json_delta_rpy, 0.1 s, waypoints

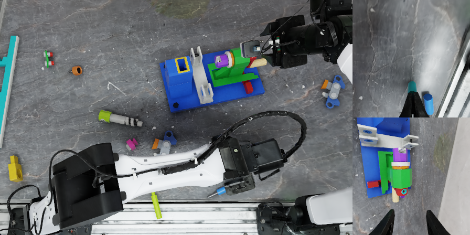R 389 -213 198, 42 37 -83, 85 16 51, 44. L 116 -153 50, 6 -24 -97, -97 -25 0, 4. Camera 3 6 815, 32 -1 -95, -1 -100 1

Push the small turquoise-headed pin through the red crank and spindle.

{"right": {"position": {"x": -1.2, "y": 5.3, "z": 5.9}, "rotation": {"roll": 12.3, "pitch": 1.7, "yaw": -3.2}, "grip": 0.44}, "left": {"position": {"x": 8.0, "y": 6.3, "z": 26.6}, "rotation": {"roll": -5.8, "pitch": 4.9, "yaw": 3.2}, "grip": 0.00}}
